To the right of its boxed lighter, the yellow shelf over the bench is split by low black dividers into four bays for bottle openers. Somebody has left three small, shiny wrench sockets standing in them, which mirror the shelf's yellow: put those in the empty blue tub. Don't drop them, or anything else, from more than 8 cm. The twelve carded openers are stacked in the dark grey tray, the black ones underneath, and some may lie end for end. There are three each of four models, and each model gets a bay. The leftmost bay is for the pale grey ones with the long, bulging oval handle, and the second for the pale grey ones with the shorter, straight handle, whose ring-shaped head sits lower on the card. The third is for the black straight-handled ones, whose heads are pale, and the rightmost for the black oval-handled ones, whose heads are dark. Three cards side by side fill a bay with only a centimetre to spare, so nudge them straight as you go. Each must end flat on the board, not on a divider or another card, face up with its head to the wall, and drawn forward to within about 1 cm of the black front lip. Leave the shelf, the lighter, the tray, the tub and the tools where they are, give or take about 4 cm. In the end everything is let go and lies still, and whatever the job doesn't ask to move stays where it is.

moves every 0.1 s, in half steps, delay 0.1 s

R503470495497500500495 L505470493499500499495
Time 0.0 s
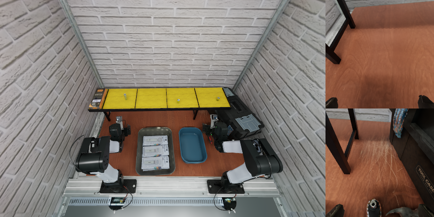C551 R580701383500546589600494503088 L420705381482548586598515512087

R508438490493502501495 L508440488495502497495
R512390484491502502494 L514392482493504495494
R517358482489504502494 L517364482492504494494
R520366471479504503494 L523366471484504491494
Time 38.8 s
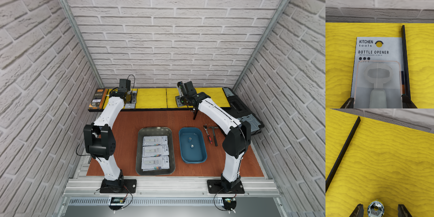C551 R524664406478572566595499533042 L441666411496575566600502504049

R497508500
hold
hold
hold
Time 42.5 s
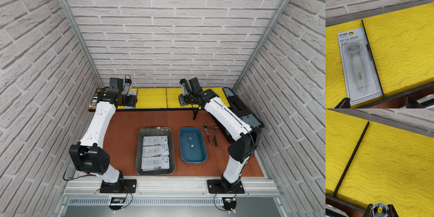C551 R526651394476573564593499536018 L449650390521574564595500469059

R515506414488488492500 L511504428497524505500
R517516417490486492500 L518508433498526504500
R521530416490486492500 L528522435498528504500
R528544405486484491500 L538536426496532504500
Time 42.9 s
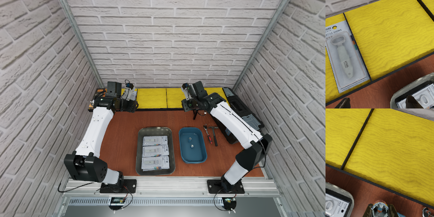C551 R530652382475577559592499540018 L452650381529574560590500457059

R517526429492486494500 L530526441498526504500
R516528431493486495500 L537524443500528503500
R519540429493486495500 L539530441500530503500
R524558416492484494500 L547542433500534503500
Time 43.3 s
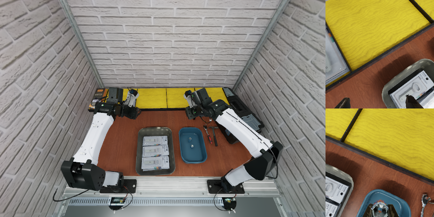C551 R534656373474580555590499544018 L457654374536575555584499446059

R516538437495486497500 L535528449503526503500
R512534441497486497500 L534526451504526502500
R510540440497486497500 L534528448507528502500
R518558424493484495500 L540538437504534502500
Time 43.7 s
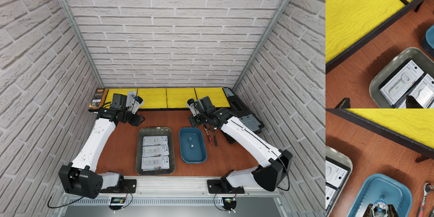C551 R538663363474582551588499548018 L464660365545576548575498433059

R513544440495486497500 L530528449504526502500
R511542444496486498500 L528526451504526502500
R510548442496486498500 L527534443506528500500
R515564427493484495500 L532544431504534502500
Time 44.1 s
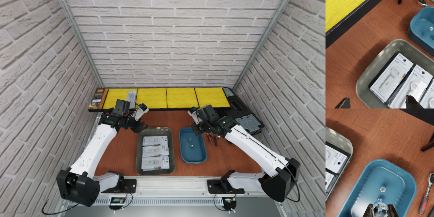C551 R542670354473584547586499552018 L470665357551576541564498423059

R510550442493486495500 L523532445504528502500
R508552449495486497500 L523530447506528500500
R507562451495486497500 L523536442504530502500
R513580440492484494500 L525546426503534500500
